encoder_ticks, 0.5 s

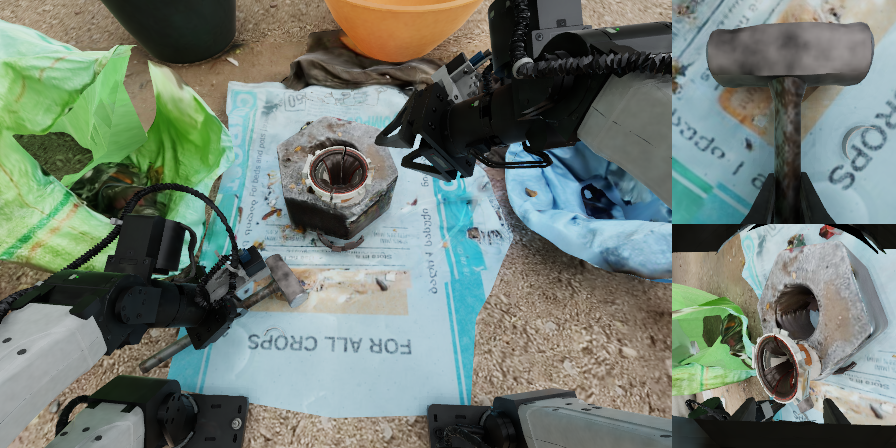R joints 9 84 73 -48 -35 32, 334 -77 225, 33 63 -70, -9 -72 -69, 51. L joints -3 56 22 -42 19 46, 162 166 37, 21 -34 -92, -79 -61 5, 17. Camera 36 -17 556, 48 5 -88, 4 -100 -3
2156,3002,2880,1505,1653,2417,51,2014,2681,2298,1567,2268,2577,17

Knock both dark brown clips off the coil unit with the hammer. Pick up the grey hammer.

2118,2916,2868,1504,1643,2422,52,2038,2745,2199,1732,2330,2600,0
